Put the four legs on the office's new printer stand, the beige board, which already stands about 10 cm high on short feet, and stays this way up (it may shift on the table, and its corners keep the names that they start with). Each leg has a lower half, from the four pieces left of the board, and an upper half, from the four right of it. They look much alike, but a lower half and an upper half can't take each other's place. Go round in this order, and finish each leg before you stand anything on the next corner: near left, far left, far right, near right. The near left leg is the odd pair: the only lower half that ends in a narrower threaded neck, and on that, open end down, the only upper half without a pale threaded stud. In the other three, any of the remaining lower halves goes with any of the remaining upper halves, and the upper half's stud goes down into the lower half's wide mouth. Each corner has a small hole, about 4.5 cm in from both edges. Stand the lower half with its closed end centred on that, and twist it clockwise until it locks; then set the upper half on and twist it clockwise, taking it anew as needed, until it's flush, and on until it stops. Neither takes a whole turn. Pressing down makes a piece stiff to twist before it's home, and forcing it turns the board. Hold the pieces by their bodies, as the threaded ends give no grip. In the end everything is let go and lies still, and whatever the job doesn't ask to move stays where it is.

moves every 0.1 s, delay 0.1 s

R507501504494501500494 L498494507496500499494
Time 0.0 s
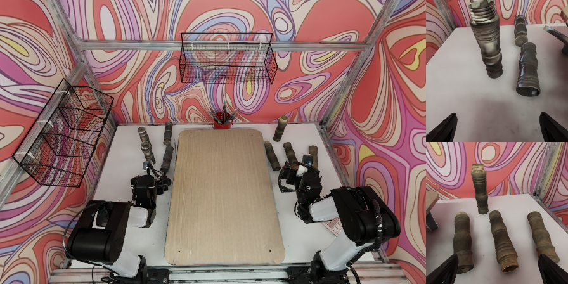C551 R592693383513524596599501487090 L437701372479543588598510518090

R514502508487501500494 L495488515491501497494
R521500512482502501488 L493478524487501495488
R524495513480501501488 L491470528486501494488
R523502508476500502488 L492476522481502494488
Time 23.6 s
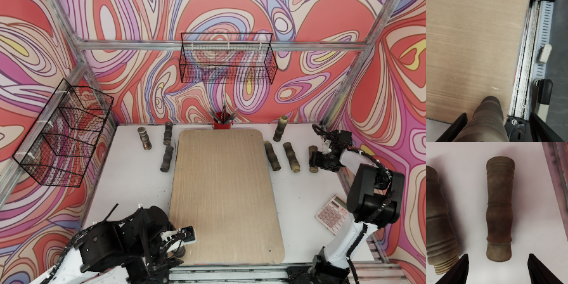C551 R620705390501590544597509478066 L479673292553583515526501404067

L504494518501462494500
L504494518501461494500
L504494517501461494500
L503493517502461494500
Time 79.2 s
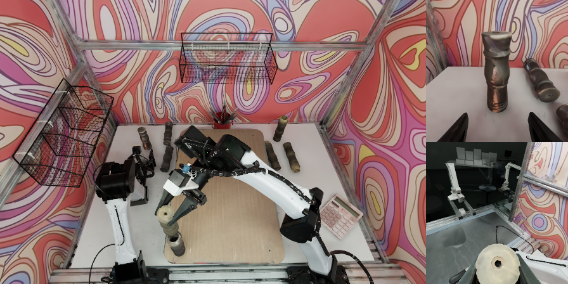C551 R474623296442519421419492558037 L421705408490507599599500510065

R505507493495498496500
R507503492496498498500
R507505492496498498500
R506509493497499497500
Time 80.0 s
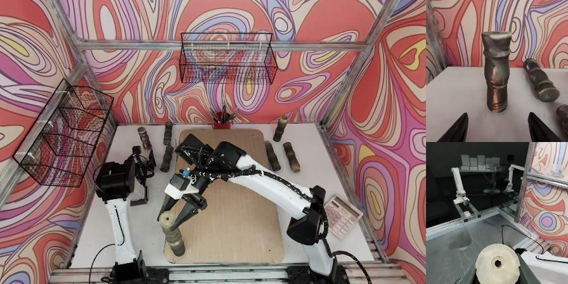C551 R475628294445515418417498556037 L421705408490507599599500510065

R500514501502503495500
R501509501503503495500
R501511502504503494500
R501511502503503494500
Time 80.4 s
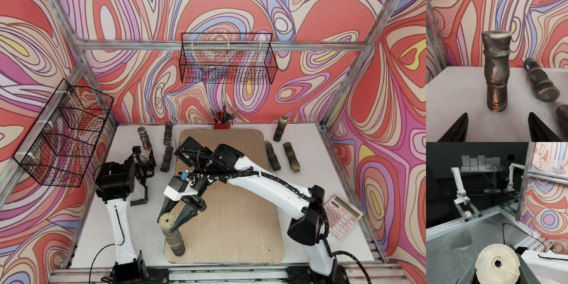C551 R474630294445515418417500556037 L421705408490507599599500510065

R501511501503503495500
R501511501502503495500
R501511501502502495500
R501511502502502495500
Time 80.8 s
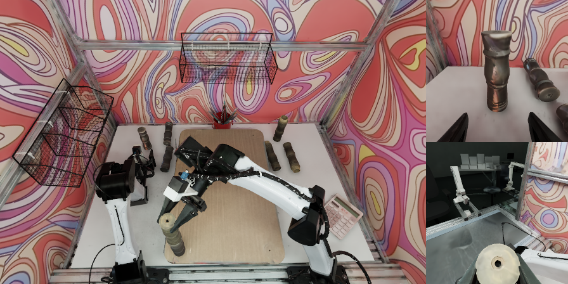C551 R474630294444516418417499556037 L421705408490507599599500510065

R501510502502502495500
R501510501502502495500
R500510501502502495500
R500510501501502495500
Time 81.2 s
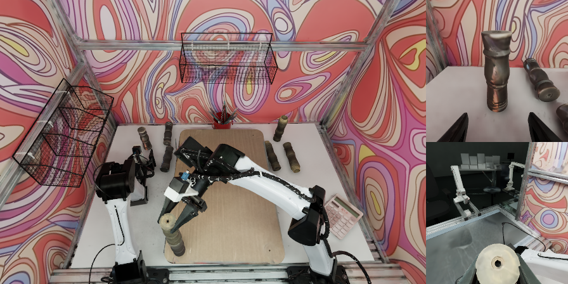C551 R475630294445516418417498556037 L421705408490507599599500510065

R500509502501502495500
R499509502501502495500
R499509501500502495500
R499508501500502496500
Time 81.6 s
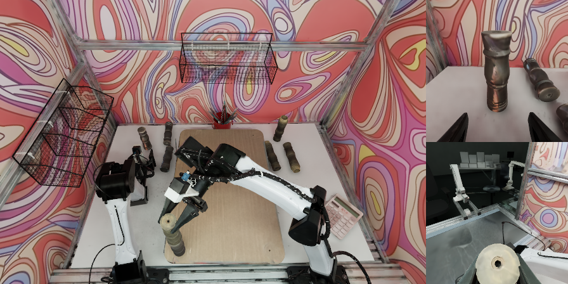C551 R475630294444517419417498556037 L421705408490507599599500510065

R498508502500502496500
R498508502499501496500
R497508502499501496500
R497507502499501496500
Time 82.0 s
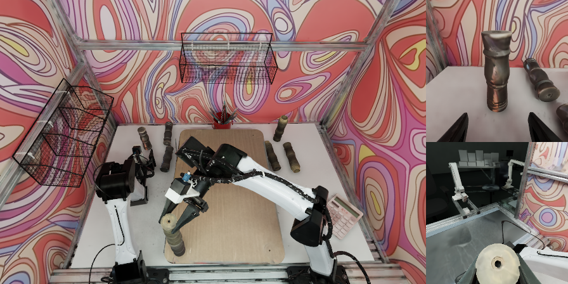C551 R475630294444518420418497557037 L421705408490507599599500510065

R497507502499501496500
R497507502499501496500
R498507502499500497500
R498507501499500497500
R498507501498500497500
R498507501
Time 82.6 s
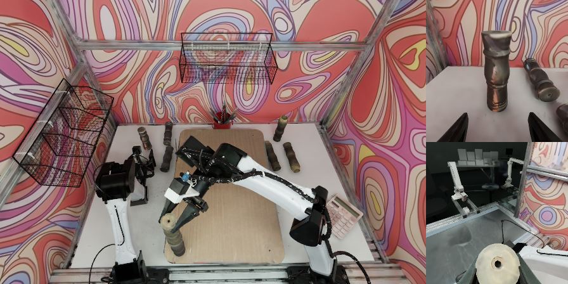C551 R475630294443519420418498558037 L421705408490507599599500510065

R498507501
R498506500
R498507501
R498508501498501498507
R499509501498502498500
R499510500499503498500
R498511500499504498500
